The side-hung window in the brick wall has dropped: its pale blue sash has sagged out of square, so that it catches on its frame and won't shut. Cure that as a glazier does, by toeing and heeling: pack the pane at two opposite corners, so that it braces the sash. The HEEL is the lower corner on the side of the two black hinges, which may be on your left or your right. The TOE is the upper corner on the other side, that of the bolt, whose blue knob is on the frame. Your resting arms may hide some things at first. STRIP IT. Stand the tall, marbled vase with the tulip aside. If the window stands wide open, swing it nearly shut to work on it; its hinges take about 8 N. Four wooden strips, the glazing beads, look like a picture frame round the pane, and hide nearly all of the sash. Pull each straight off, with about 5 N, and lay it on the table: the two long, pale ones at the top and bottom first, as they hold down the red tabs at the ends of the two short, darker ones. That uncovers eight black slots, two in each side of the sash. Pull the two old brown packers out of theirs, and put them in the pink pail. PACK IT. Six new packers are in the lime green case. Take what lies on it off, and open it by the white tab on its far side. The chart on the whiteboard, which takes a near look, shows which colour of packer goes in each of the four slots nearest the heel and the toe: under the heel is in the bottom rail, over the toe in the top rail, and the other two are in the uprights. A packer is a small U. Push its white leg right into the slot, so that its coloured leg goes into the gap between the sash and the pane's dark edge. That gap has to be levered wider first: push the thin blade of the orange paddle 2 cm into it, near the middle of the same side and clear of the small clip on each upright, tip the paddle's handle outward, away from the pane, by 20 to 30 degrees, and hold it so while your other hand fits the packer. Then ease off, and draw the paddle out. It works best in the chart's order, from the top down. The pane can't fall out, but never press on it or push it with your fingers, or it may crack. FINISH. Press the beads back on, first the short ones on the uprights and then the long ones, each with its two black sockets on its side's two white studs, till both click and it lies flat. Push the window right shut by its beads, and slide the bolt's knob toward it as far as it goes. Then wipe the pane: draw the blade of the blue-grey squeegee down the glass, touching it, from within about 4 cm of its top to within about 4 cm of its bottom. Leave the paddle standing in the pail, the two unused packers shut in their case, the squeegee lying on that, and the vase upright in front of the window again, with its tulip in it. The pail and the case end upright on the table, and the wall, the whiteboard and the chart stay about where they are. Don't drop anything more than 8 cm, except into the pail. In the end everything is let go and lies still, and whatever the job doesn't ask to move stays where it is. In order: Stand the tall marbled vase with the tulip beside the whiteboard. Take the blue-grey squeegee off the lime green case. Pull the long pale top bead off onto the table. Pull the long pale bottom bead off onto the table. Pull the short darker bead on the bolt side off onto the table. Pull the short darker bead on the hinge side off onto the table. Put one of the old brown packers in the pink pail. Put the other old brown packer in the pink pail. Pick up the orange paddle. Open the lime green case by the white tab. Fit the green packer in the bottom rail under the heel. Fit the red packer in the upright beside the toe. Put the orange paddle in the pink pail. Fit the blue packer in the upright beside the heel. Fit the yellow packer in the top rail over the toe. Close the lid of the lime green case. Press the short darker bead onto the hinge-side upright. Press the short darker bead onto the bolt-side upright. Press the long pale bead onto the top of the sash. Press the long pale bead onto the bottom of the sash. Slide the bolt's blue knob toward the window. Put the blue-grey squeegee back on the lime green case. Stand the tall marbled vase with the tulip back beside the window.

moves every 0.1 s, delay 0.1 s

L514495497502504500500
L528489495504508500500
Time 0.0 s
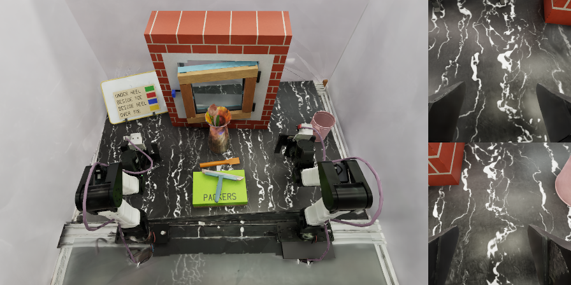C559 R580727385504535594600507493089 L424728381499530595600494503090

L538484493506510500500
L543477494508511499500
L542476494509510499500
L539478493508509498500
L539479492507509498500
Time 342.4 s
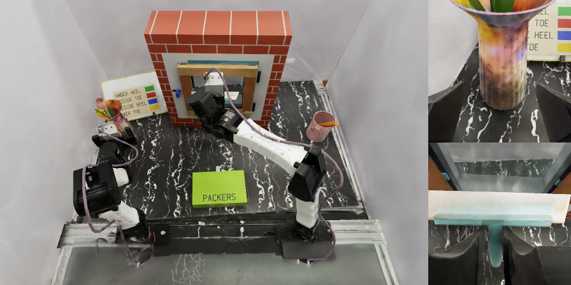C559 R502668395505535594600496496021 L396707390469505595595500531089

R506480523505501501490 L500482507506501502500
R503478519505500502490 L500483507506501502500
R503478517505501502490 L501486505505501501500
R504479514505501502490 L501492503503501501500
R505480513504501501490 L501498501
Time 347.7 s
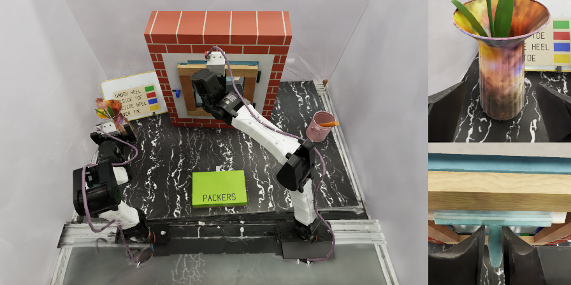C559 R503659408508528596600496493021 L396702392470499595595500530089

R500531508496501496490
R501523507497501497490
R501521507497501498490
R501521507497501498490
R501521507497501498490
R501521507497501497490
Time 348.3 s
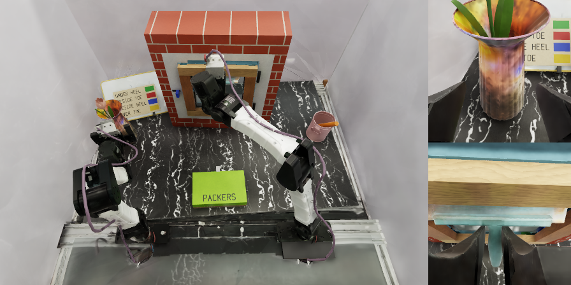C559 R503662409508529595600494493021 L396702392470499595595500530089

R501519507497501498490
R501517506498501498490
R502514506
R502513506
R502509505
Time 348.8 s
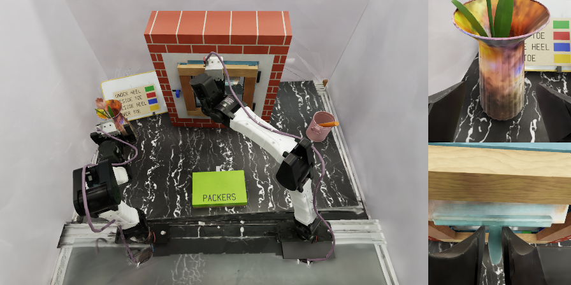C559 R503665409508530595600493493021 L396702392470499595595500530089

R502507505
R503507505
R502506505
R502506505
R502506505
R503506505
R503505505
R503506505
R502505505
R502505505
R503505505
R503505505
R502513504498501499490
R502521504497501499490
R502529504496501500490
R502532504496501500490
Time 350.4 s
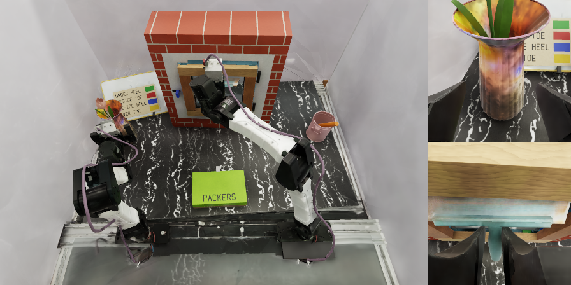C559 R503668409509531595599492493021 L396702392470499595595500530089

R501530503496501502490
R500525503498500503490
R499522503498500504490
R499522503498500504490
R498519503498500505490
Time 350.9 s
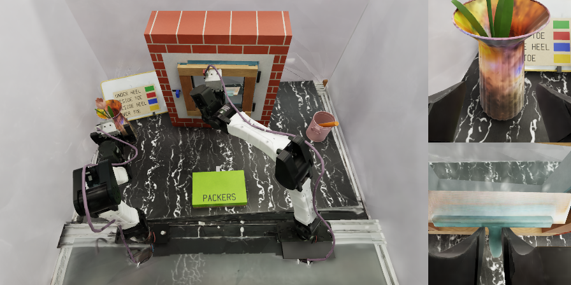C559 R504681409511537592599488493021 L396702392470499595595500530089

R497519504499500505490
R497522504498500505490
R497523504498500504490
R496524504498500504490
R496523504498500505490
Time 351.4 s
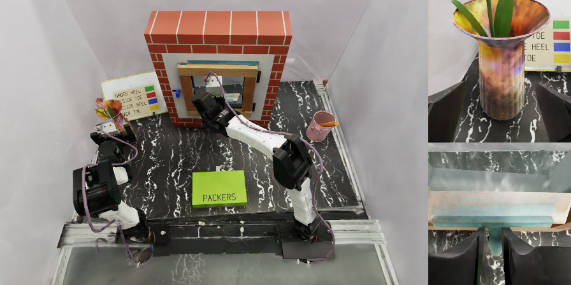C559 R504691409511540591599488493021 L396702392470499595595500530089

R496521504498499505490
R496518504499499505490
R496513504499499505490
R496506504500499505490
R496503504500500505490
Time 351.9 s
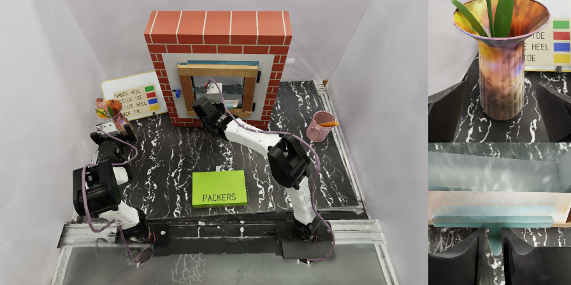C559 R504699409512543590599488493021 L396702392470499595595500530089

R496503504500499505490
R496506504500499505490
R496508504500499505490
R496509504500499505490
R496505504500499504490
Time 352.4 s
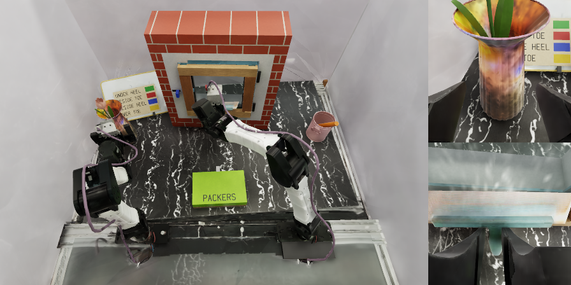C559 R504702408511544589599488493021 L396702392470499595595500530089

R495500504500500504490
R495497504501500504490
R496496504501500505490
R496494504501499505490
R496493504501499505490
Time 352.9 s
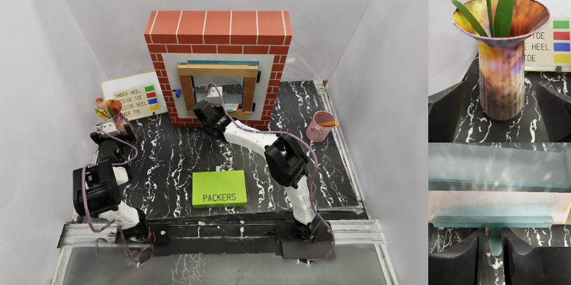C559 R504704408511544589599488493021 L396702392470499595595500530089

R496493504501499504490
R496493504501499504490
R496493504501499504490
R496493504501499504490
R496493504501499504490
R497493504501499504490
R497493504501499504490
R497493504501499503490
R496488496501499503490
R496483488501499503490
R495478480501500503490
R495473473501500503490
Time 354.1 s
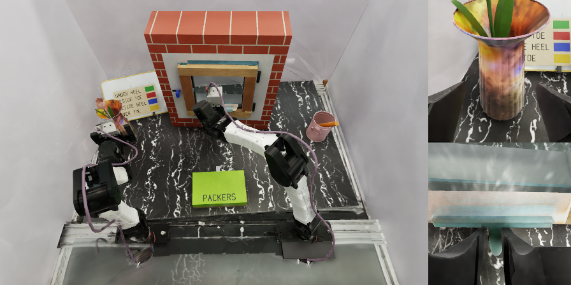C559 R503704408511545589599490493021 L396702392470499595595500530089

R495471463499499502490
R497468455497499501490
R497472444491498501490
R500479438486497500490
R503485447486498499490
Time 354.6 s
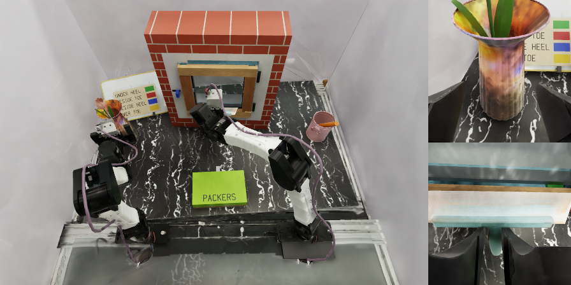C559 R502702400510549586599492493021 L396702392470499595595500530089

R502489445483497500490
R499488443482496501490
R498486445483496502490
R498485440482495502490
R499485438480495502490
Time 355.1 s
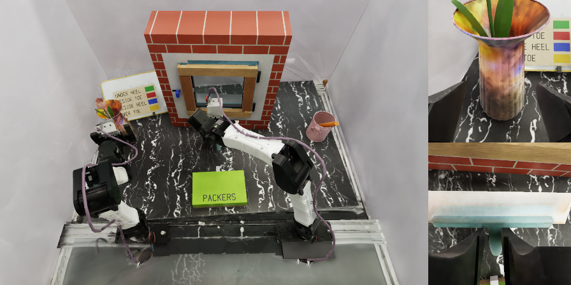C559 R502706386510566575599490496021 L396702392470499595595500530089

R500483443482495502490
R500484440481495502490 L498500507
R501486437480495502490 L496500513
R502485442482495502490 L496499515
R501485439481495502490 L495499516
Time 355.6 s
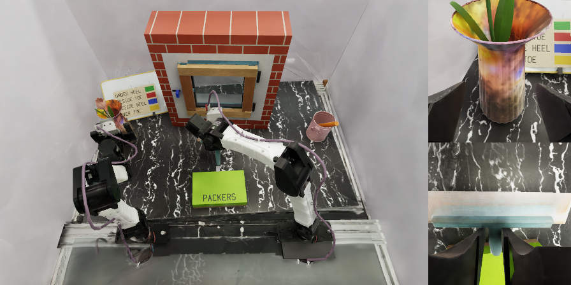C559 R502710369507583556600491501021 L395703395470499595595500530089

R502484437480495502490 L495499517
R502483442482495502490 L495501515
R502484438481495502490 L495502517
R503484436479495502490 L495503516
R504484441481495501490 L495502515
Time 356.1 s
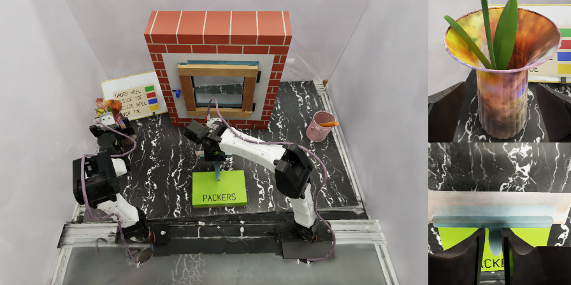C559 R501713355504593537600494505021 L393702401470498595595500530089

R505488438480495500490 L495502517
R507492438480495500490 L495503519
R508491447484495500490 L496502516
R510500455487496499490 L498503509
R510504464491496499490 L500504502
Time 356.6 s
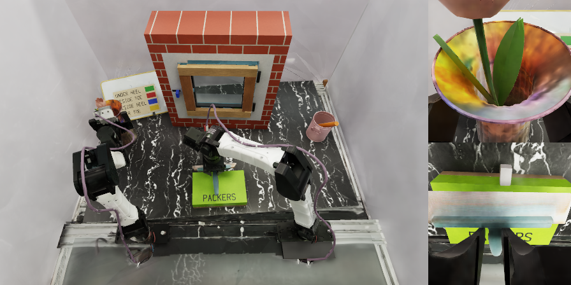C559 R499715343501598521600497509021 L391701407470497595595500530089

R510502471494497499490 L501503500
R506501476496497500490 L501502500
R502498481498497501490 L501502500
R502499482499497501490
R503498482499497500490
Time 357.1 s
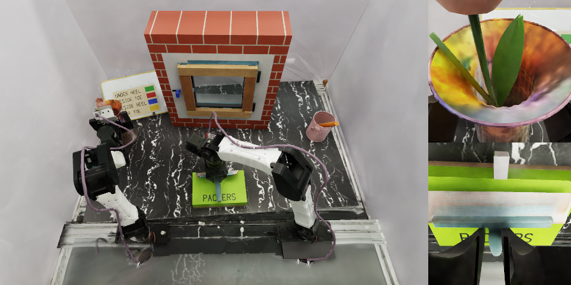C559 R501722339502599515600496509021 L391702407470499595595500530089

R503497482499497500490
R502496482499497500490
R503495482499496500490
R504497482498496499490 L500500500500500500460
R505500481498496499490 L500500500500500500460
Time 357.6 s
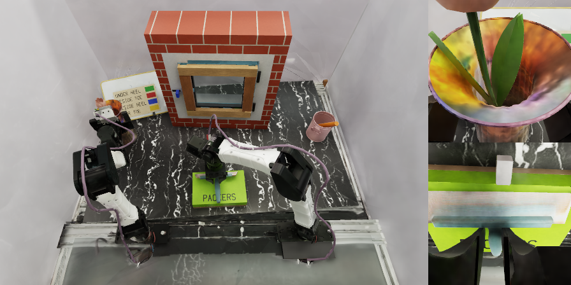C559 R500724339501599516600498509021 L391702407470499595595500530084

R505500481498496498490 L500500500500500500460
R505500481498496498490 L499500500500500500460
R505501481497496497490 L499500500500500500460
R505501481497496497521 L500500500500500500460
R505501481497496497521
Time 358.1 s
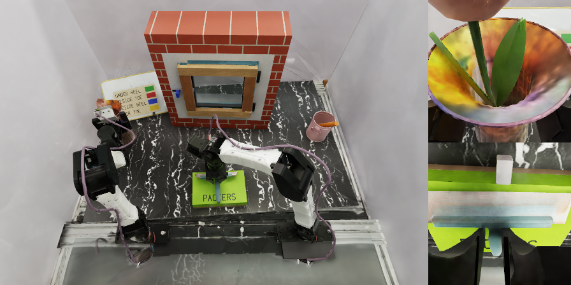C559 R501724339500599516600499509021 L391702407470499595595500530071

R505500481497496497520
R505496484497497497500
R504494490
R506494495
R505494498
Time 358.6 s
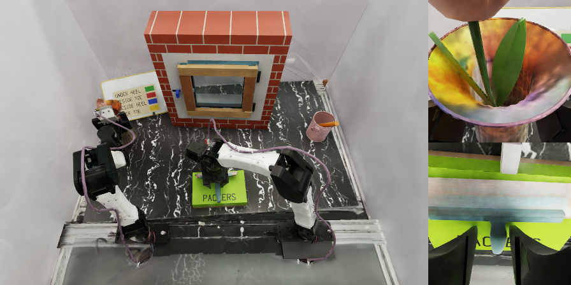C559 R500726335501599514599498512041 L391702407470499595595500530071

R503494499
R501494500
R499494501
R498494502
R497495503
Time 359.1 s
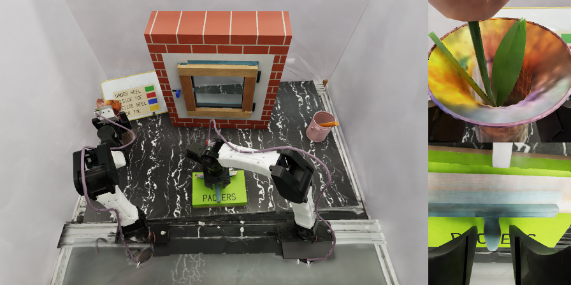C559 R502725334503599513599495512041 L391702407470499595595500530071

R497497503
R497498502
R497499501
R498499501
R498500501
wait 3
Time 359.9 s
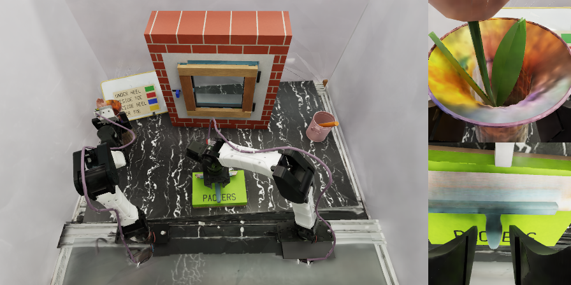C559 R502724334502599513599497512041 L391702407470499595595500530071

R500487497 L500491497
R500474494 L500482493
R510466496505499502500 L508476489500502500490
R522464498508498502500 L518471486501504500490
R536473504512497501500 L532472484503507501490
R546485510515497499500 L541472483506509501490
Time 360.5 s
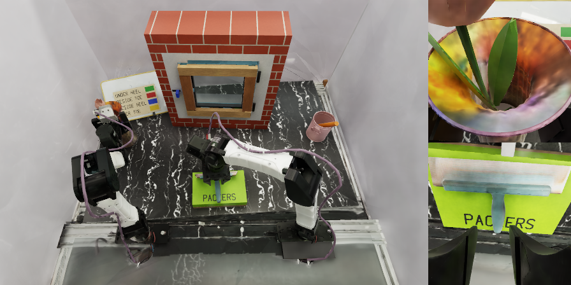C559 R501713334495598519599503512041 L393702405470506595596500530071

R549497515516496497500 L549472485508511502490
R536505518513497496500 L537472490509509502490
R531502523515496498500 L535472490510509502490
R530501524516495499500 L536472490511509501490
R538501524518495499500 L544472487511510501490
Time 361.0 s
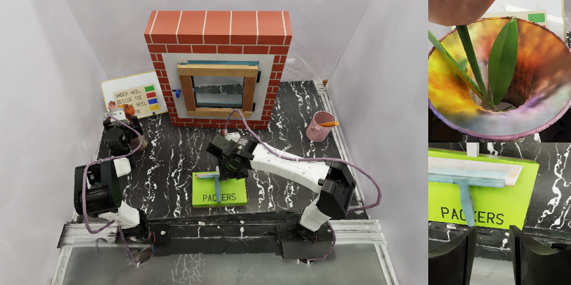C559 R516707336492594532599503515041 L407702400481509598598501519071

R530499522515496499500 L537472490511509501490
R528496524517495499500 L538472491511509501490
R529498525517495499500 L537472492511508500490
R537501525518495498500 L543472490511509500490
R529500521515496498500 L536472492511508500490
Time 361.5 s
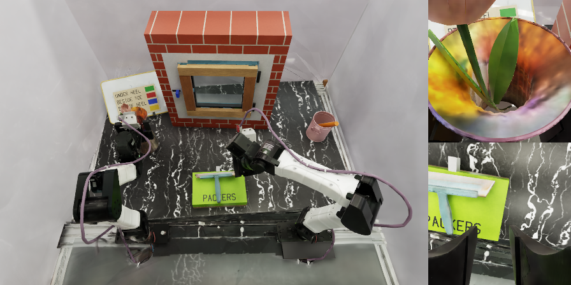C559 R528704341487587547598504519041 L422702396492509599600501508071

R527496523517495499500 L536472493511508499490
R527497524517495499500 L535472493511508499490
R535500526518495499500 L541472492511509498490
R526499522515496498500 L534472493511508498490
R523496522515494499500 L536472494511508498490
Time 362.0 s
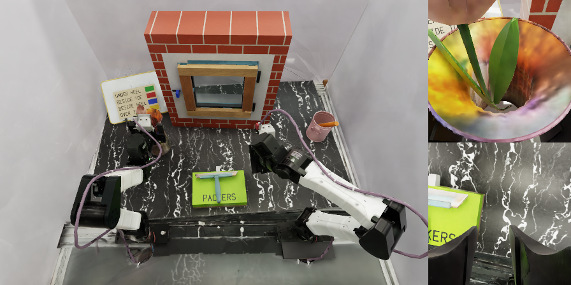C559 R542700347483576563598504521041 L437702394504509599600502495071

R522497522515492499500 L536472495511507497490
R530499523516493500500 L542471495511509497490
R522498518513493500500 L535471496511508497490
R518494519515491500500 L535471498511508496490
R518495521515490500500 L536471500511507496490
